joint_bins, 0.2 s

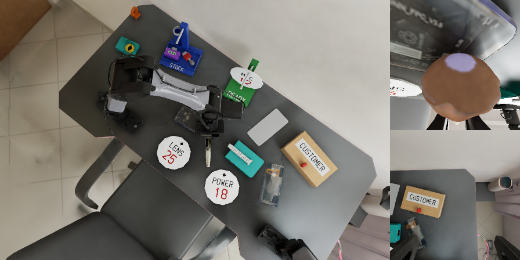R joints -13 77 99 -84 -6 -12, 278 -444 314, 47 1 -88, 1 -100 0, 92. L joints -56 113 75 -49 32 -94, 128 52 42, -42 -32 -85, 60 -80 0, 19. Camera -6 7 952, 15 12 -98, 63 -78 0

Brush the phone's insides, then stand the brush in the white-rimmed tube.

128 128 128 128 128 128 255 127 133 134 128 128 126 3
